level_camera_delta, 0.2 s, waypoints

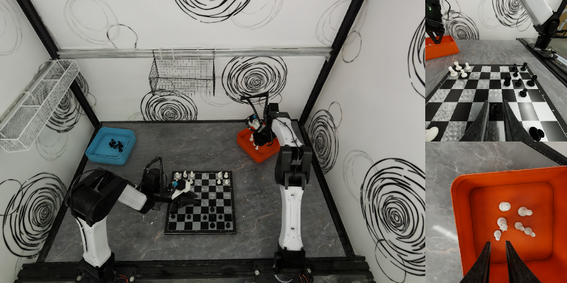R 228 835 691, -18 94 29, 86 1 51, 23. L -73 838 392, 96 28 1, 1 -1 -100, 23. Camera 896, 0 77 64, 100 0 0

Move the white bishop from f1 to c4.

R500500500500500500501 L499461510501499508501
